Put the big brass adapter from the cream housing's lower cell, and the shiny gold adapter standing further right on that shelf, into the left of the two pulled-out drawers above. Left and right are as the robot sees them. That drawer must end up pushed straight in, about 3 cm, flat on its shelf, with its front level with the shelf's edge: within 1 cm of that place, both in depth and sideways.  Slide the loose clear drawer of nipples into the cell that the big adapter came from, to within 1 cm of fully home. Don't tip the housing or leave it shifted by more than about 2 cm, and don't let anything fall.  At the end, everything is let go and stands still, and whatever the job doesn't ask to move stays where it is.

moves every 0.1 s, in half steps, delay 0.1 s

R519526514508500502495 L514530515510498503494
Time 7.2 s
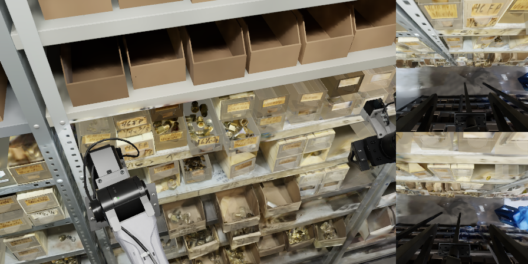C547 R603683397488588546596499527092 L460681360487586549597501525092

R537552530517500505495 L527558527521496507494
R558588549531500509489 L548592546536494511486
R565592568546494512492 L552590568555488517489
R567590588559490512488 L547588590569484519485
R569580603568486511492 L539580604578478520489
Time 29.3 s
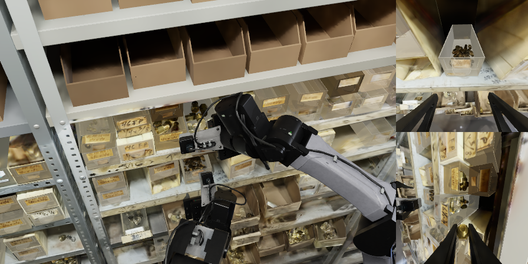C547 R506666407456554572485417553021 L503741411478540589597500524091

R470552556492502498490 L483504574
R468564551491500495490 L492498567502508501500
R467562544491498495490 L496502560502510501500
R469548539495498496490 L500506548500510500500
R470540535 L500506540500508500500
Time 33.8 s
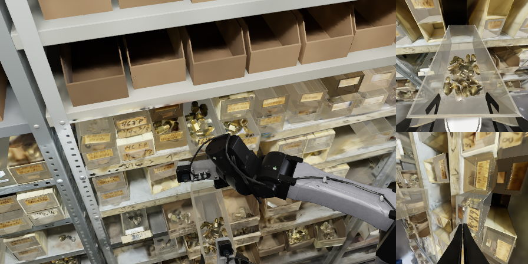C547 R507684401466550580488414549003 L509748362480536591598504520082

R500486500507508513500 L461456498528480484490
R502488501505508510500 L476454503526484485490
R503490499505506510500 L481458500524486489490
R501492498504506508500 L481462500522486490490
R501494498504504508500 L480466498519486491490
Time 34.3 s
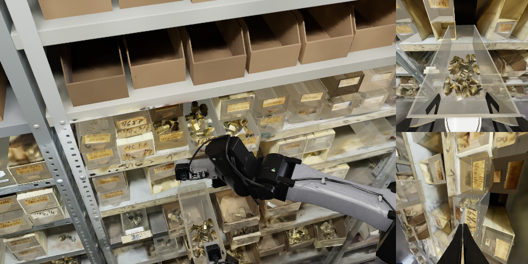C547 R506684401467548581491413548003 L507746362479533592597498523082

R503488499502504507500 L478468497519486493490
R504490499 L480470498516486495490
R504490499 L485476500514488496490
R504490499 L492484500509492499490
R503490499 L496492499
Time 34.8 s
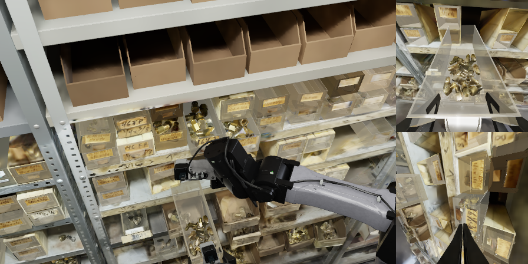C547 R506684401467547582494412548003 L504742362474527593596493529082

R503492497 L498498499
R503492497
R503492499 L503504499
R503492499 L503504499
R503496499 L503504499
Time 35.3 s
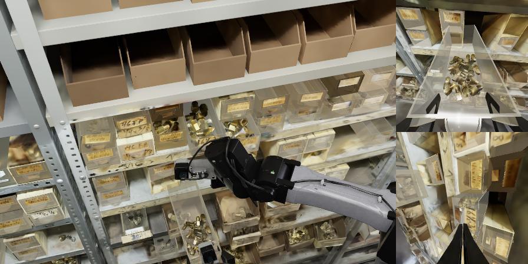C547 R506683401467546582495412547003 L503742362473526593595493530082

L503504499
L503504499
L503504499
L503504499
L503504499
L503504499
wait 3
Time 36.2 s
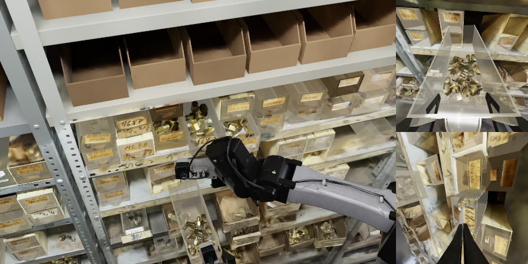C547 R506682401467546582495412547003 L504742362473526593595493529082

hold
R497504510 L481510509494492505490
R495504522 L463516518492482506490
R494506532 L450522526491474510490
R491506537499498497500 L448522532491470510490
R485504541 L475510540496478505490
R479506542 L495500544500484500490
R473518540497496495500 L506498542502488501490
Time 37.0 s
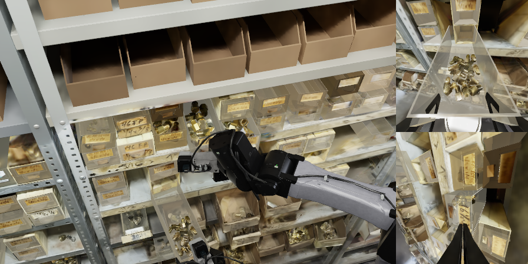C547 R508680405467545583497412547003 L495747365458530586590502543082

R473526540498496493500 L507498538502490501490
R472526542497496495500 L501498525502492501490
R475522540497496495500 L495498515502492501490
R478520543497496495500 L492496512502494501490
R480522544497498495500 L495496511502494501490
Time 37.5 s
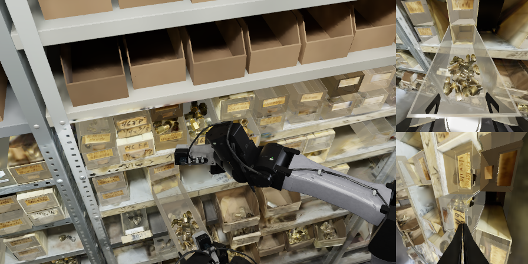C547 R505680410466546582496412547003 L497747368457530585590502545082

R484526537498500493500 L495496511502494501490
R487528529498500493500 L495496511502494501490
R488532524498500493500 L497496510
R488532519498498493500 L498496508
R488532519498500493500 L497498503
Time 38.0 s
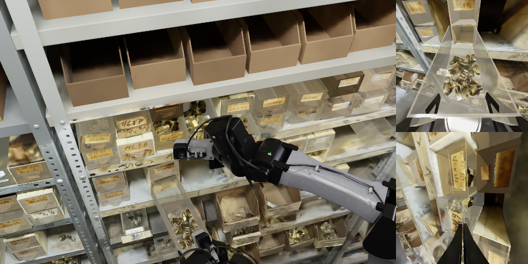C547 R505679412465545582497412547003 L497747370456530585589502546082

R488532519498500493500 L496498501
R488530519498500493500 L496498499
R491530516495500494500
R497530510496500492500
R499530504496500492500
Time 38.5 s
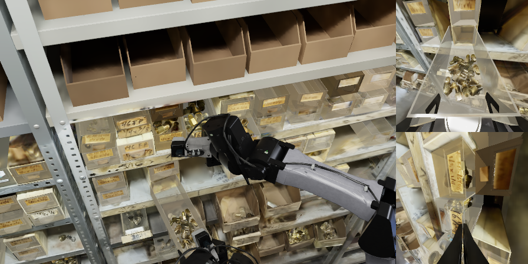C547 R503679414465544583497411546003 L496747370455530584588502547082

R502530501494500492500
R503530499494500492500
R503530499494500492500
R503528499494500492500
R503528499494500492500
R503528499494500492500
R503528499494500492500
R503528499494500492500
R503528499494500492500
R503528499494500492500
R502518473497500495500 L500500500500500500509
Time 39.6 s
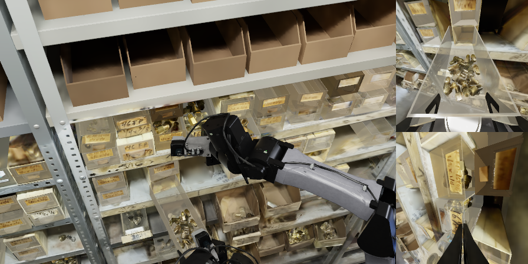C547 R503679414465544583497411546003 L496747370454530584588503547082

R503508449501500496500
R513518412496502511500
R525526380488504524500
R526546370472504556500 L503496499501502498500
R519524391466512596500 L502488501506502495500
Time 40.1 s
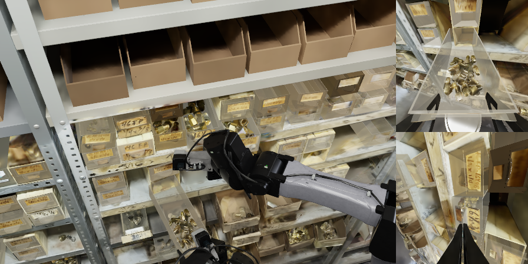C547 R505694401466550580497415552003 L496746370454529584588503548083

R519478424464526636500 L502480501506502495500
R506442439464532658500 L502478501504504499500
R490430445457532667500 L505478504
R479436445449526666500 L506486506501506504500
R470440455436518660500 L512494510499506504500
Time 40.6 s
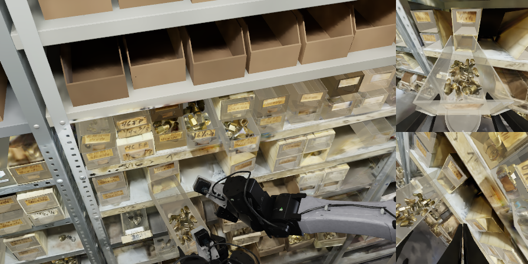C547 R511710390452547574554450567003 L496742371454526585588498548083

R466440462425510655500 L516498515499506504500
R461436471418502649500 L521498519
R460436479415498645500 L525500522497506501500
R458436479414494643500 L521502519497506501500
R453442475414492641500 L517506514496508501500
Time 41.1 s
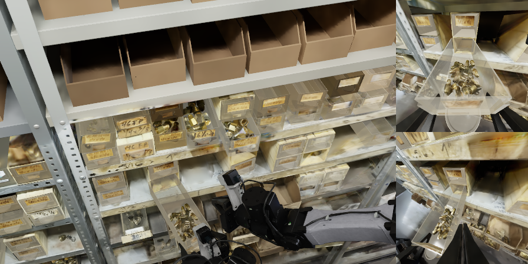C547 R509720388429539558570534563003 L497740373453524585587498549083

R448452478410482627500 L512510508496508501500
R447452483409474616500 L513512506494508500500
R445432495415464599500 L515512507496508501500
R444420499421452585500 L513512506496508501500
R445408495436450570500 L513510506496508501500
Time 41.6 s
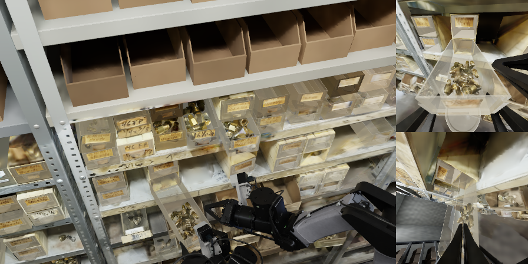C547 R504733390410528535536591521003 L498741373453524585587499549083

R444398493449452564500 L511506505496508499500
R452398481467458553500 L509504505496506499500
R461408477481466542500 L508504502
R472412477494476534500 L508502502
R475410478504482528500 L506502502
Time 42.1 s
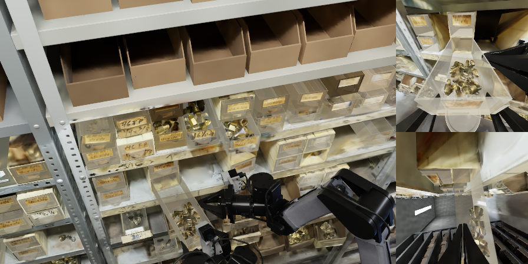C547 R500732394402516514516599494003 L498741374454525585588500547083

R475410478511486526500 L506502502
R475410478516486524500 L504502501
R475412478518486524500 L504502501
R475412480518486524500
R475414478518488522500
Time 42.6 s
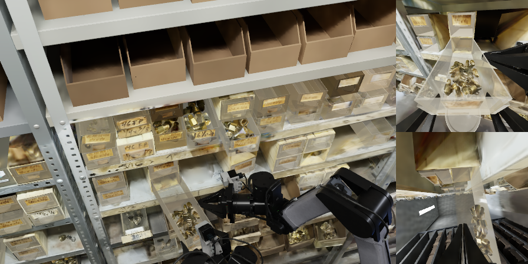C547 R500730394402514513513599491003 L498741374454525585588500548083

R479424479517488520500 L504502499
R484438478514490517500 L504502499
R497462495508500509500
R511488518502510501500
R512508523497512497500
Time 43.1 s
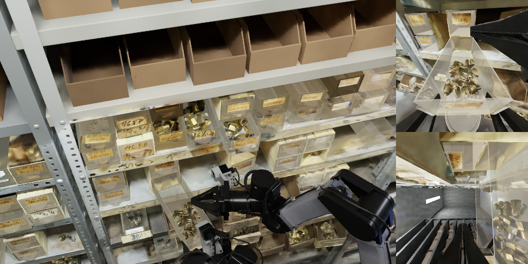C547 R495718388400502503502600501003 L499741374455526585588500547083

R511516520495510494500
R509520518495510494500
R508520515495508494500
R506520508495506494500
R503518503495504494500
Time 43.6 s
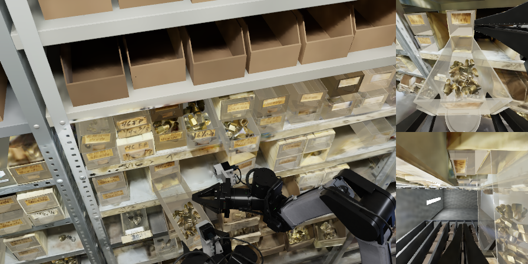C547 R496718390400502507502600501003 L499741374455526585589500547083

R504518499495502494500
R503516499495500494500
R501514496
R501506498
hold
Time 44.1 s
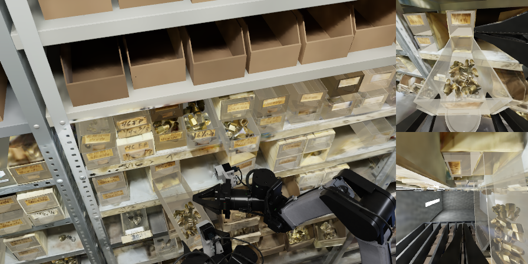C547 R496720390400505508505600499003 L499741374455526586589500546083

hold
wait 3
R477500507501498503500
R451500516501496504500
R428500530501494509500
R415506537500492508500
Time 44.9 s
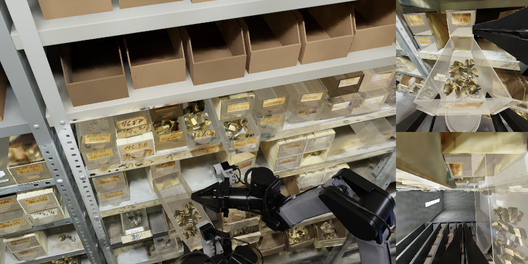C547 R492718394400502508502600501003 L499741374456526586589500546083

R423516539498488508500
R433518540497484510500
R445514544497480510509
R455514543497480510509
R470508537498484508512
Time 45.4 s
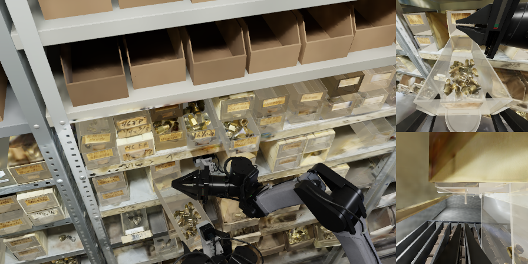C547 R480719403400495502495600501012 L499741374456526586589500546083

R477508528498486506508
R482512509499488504500
R485518500497490501500
R489522496496492499500
R489522496498494499500
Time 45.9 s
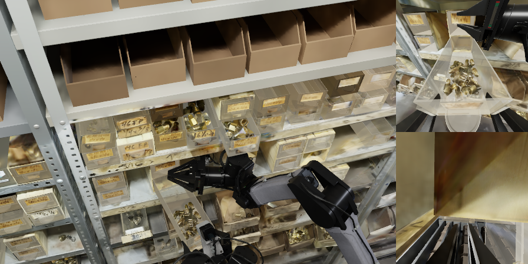C547 R479717407400492499492600501019 L499741374456526586589500546083

R490522499498494499500
R490522499498494499500
R492518500
R494510498
R497498497
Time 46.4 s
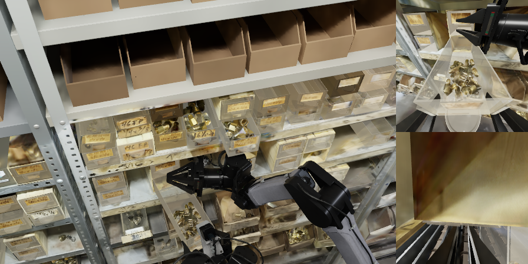C547 R478720407400493496493600499019 L499741374456526586589500546083

R499496497
hold
hold
hold
R500496519501512503500
R499496535499522502500
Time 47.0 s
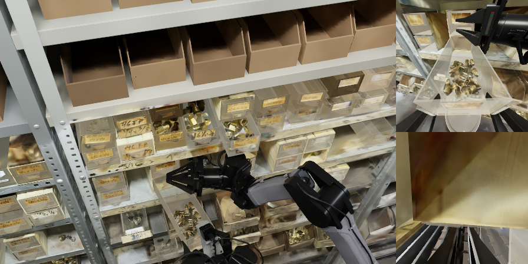C547 R478720407400492496492600500019 L499741374456526586589500546083

R501496544499528502500
R501496551497532501500
R502504540498526499500
R501508530498518499500
R502526521499512496481
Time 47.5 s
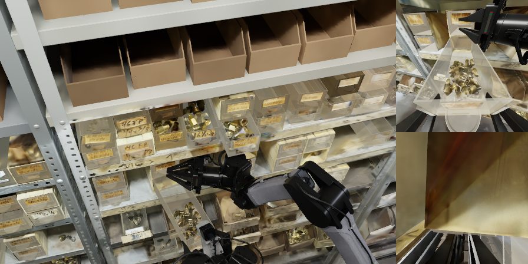C547 R478720412401492507492600500019 L499741374456526586589500546083

R502542515500510494481
R500536513500508494495
R501540511496508492500
R503540511497508491500
R503540511497508491500
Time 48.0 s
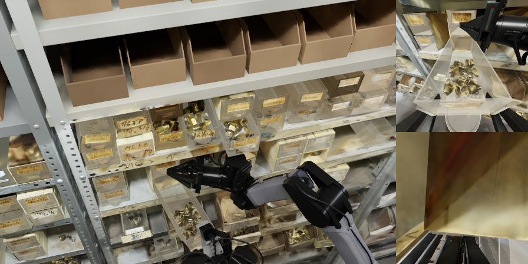C547 R478720412401491508491600502004 L499741374456526586589500546083

R503540511497508491497
R501540511497508491497
R501540511496508492497
R501538511496508492497
R503538511494508492497
R501536511494506492497
R501538509493506489497
R502538507493506489497
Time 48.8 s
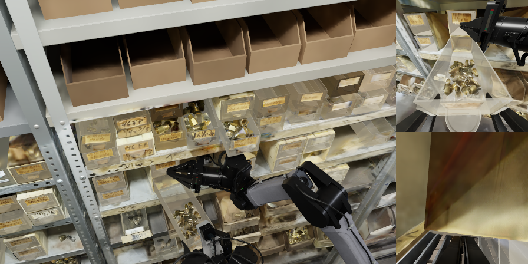C547 R477720413401490508490599503004 L499741374456526586589500546083

R502538507493506489497
R502538507493506489497
R502538507493504489497
R502538507492504491497
R502536507492504491497
R502536507492504491497
R502536507492504491497 L490500499500506500500
R502536507492504491497 L482498497498510499500
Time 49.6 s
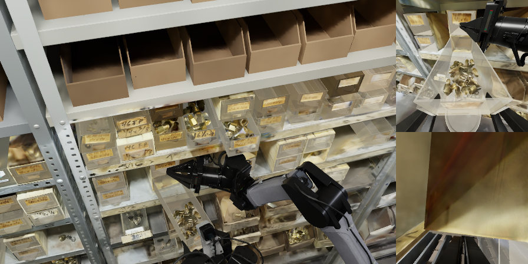C547 R477720413401490509490599503004 L499741374456526586589500546083

R502536507492504491497 L476496495498516499500
R502536507492504491496 L473492498499518497500
R502536507492504491497 L477488501501518498500
R503536505492504491496 L486486506503518499500
R503536505492502491496 L495484509503514499500
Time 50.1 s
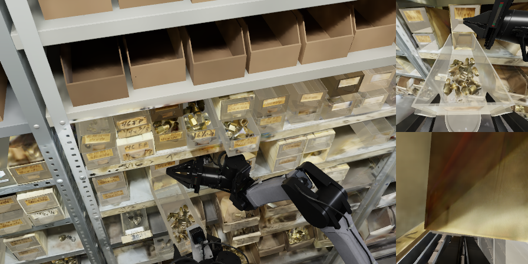C547 R477720413401490511490599504004 L493743372463529588592501539083

R503536503492500491497 L501484509504510499500
R504536501492498491497 L505480510507508498500
R504536499492498491497 L508482509507506498500
R504536499492498491497 L508482509507506498500
R504536499492498491497 L508482509507506498500
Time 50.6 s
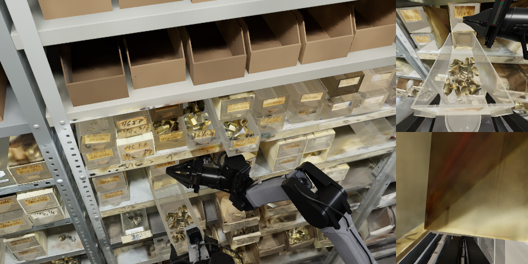C547 R477720414401490512490599504004 L492743372464529589593502537083

R504536499492498491497 L508484509506506495500
R504536499492498491497 L508486509506504495500
R504536499492496491497 L508488509506504495500
R503536497493496489497 L506494506
R503536497493496489497 L505494504
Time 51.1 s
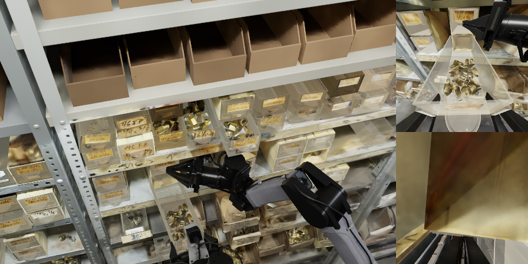C547 R477720414401490513490599504004 L492741372466528590594501535083

R504536495493494489497 L503496503
R504536495493494489497
R504536495493494489497
R504536495493494489497 L504500501500502500500
R504536495493494489497 L507502498
R504536495492494491497 L509504499499504502500
R504536495492494491497 L509504497
R504536493493494489497 L507506498
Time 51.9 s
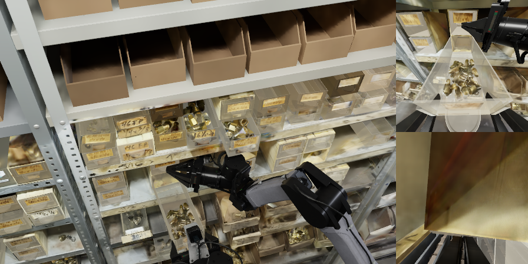C547 R477720414401490514490599504004 L493740373467527590594500535083

R504536493493494489497 L507508498
R504536493493492489497 L508508496
R504536493493492489497 L508508496
R502536492491492489497 L508508496
R504536493493492489497 L506508495
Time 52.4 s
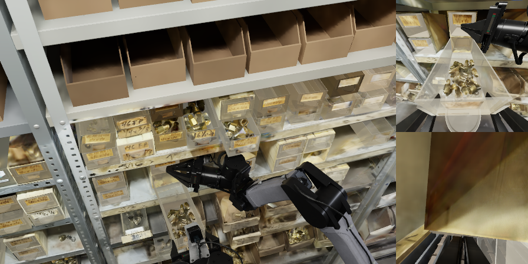C547 R477720415402490514490599504004 L493740373467526591594499534083

R504536493492492491497 L503510497495502503500
R503536490492492491497 L503510497495502503500
R502536492491492489497 L501510496495502503500
R504536493493492489497 L501510496
R504536493493492489497 L501508496
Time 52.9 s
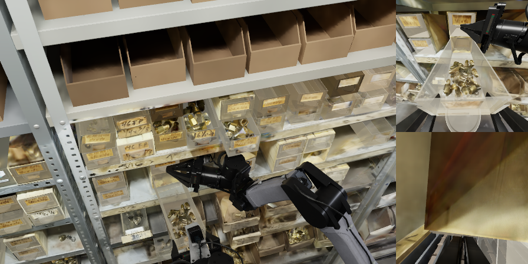C547 R477720415402490514490599504004 L494740373467526591594500534083

R504536493492492491497 L501508496
R504536493493492489497 L501508496
R503536490493492489497 L501508496
R502536492493492489497 L501508498
R504536493493492489497 L501508498
R504536493491492489497 L501508498
R502536492492492491497 L501506498
R503536490492492491497 L501506498
R504536493493492489497 L501504498
R504536493493492489497
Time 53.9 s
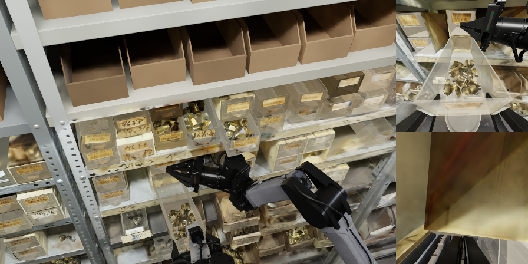C547 R477720415402490514490599504004 L494741372467527590594501534083

R502536492491492489497
R504536493491492489497
R504536493492492491497
R503534490492492491497
R502536492492492491497 L501500503499500502500
R504536493491492489497 L501504503
R504536493493492489497 L501504503
R504536493493492489497 L501502503
R502536492492492491497 L500502506499500504500
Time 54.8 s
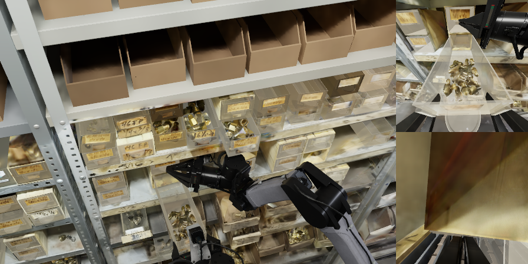C547 R477720415402490514490599504004 L495743372470529591595502531083

R502536492493492489497 L493502508499494504500
R504536493491492489497 L490500514501490504500
R504536493493492489497 L488494517503490503500
R502536492492492491497 L489488522506488502500
R504536493492492491497 L490482524508488500500
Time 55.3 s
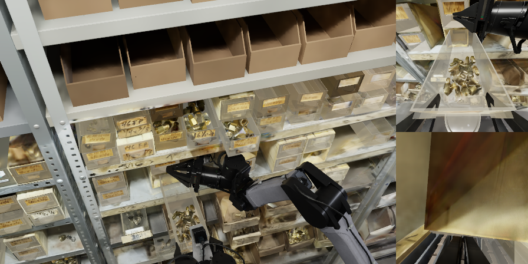C547 R477720415402490514490599504004 L496745372470531590595504530083

R502536492493492489497 L490480524509490499500
R502536492491492489497 L489480522509490499500
R502536492491492489497 L492480520509492499500
R502536492492492491497 L492480520509492499500
R503534490492492491497 L492480520509492499500
R504534493492492491497 L492480520509490499500
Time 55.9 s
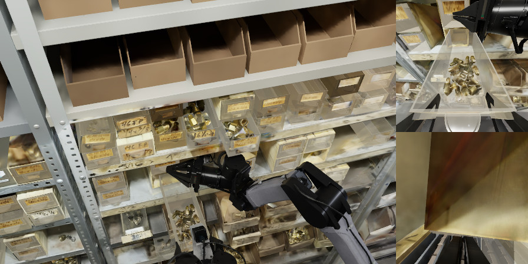C547 R477720415402490514490599504004 L496745373469531590595505531083

R503536490491492489497 L493480517509492499500
R503536490491492489497 L493480515509492499500
R502536486491492489497 L492480512508492496500
R501536484490490491497 L491482508508492496500
R499538483490490491497 L492484506508494496500
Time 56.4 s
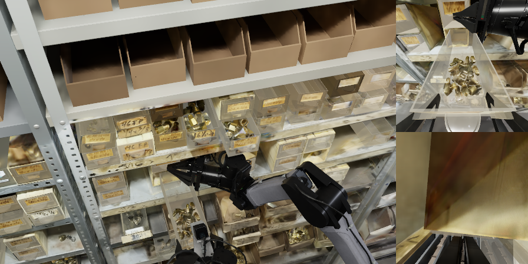C547 R478720416402490516490599505004 L496744375469531590595505531083

R500534481492490491497 L491486501507494498500
R500534481490490491497 L491486501507494498500
R500534481490490491497 L491486501507494498500
R498534480492490491497 L493486502507494498500
R500534481492490491497 L493486502507494498500
R500534481492490491497 L493486502507494498500
R500534481492490491497 L493488502507496498500
R500534481492490491497 L494488500505496497500
R498534480492490491497 L494490500505496497500
R498534480490490491497 L494492500504496499500
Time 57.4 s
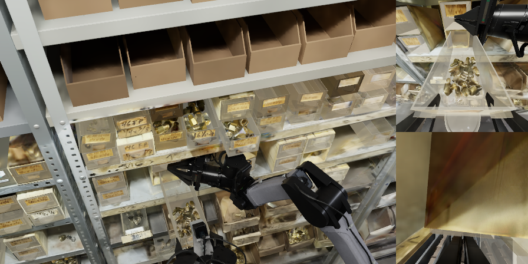C547 R478720417402490516490599505004 L496743375469529590595504532083

R498534479490490491497 L494496498
R498534480492490491497 L494498498
R500534481492490491497 L494500498
R500534481492490491497 L494500498
R500534481490490491497 L494500498
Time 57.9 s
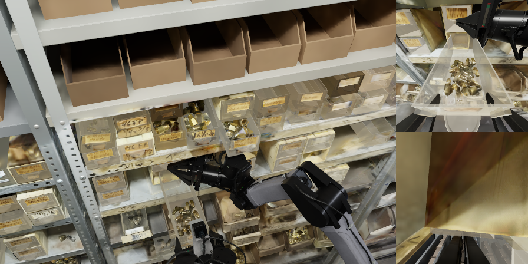C547 R478720417402490516490599505004 L496742376468529591595503532083

R498534479490490491497 L494502498
R498534479492490491497 L495502496
R498534479492490491497 L495502496
R500534481492490491497 L495502496
R500534481490490491497 L495504496
R500534481490490491497 L498502499500498500490
R498534479490490491497 L500500500500500500490
R498534479492490491497 L499502489499498502490
R500534479492490491497 L498502479501496504490
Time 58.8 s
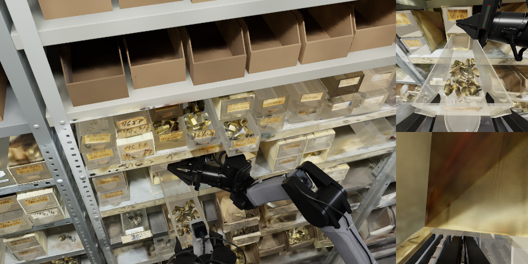C547 R478720417402490516490599505004 L496742376468528591595503532082

R500534481492490491497 L499506462504492508490
R500534481490490491497 L502510446508486509490
R502524482492490493497 L499520437508484507490
R503514482493490496497 L494526433510482501490
R504510474493488496497 L487526441508484500490
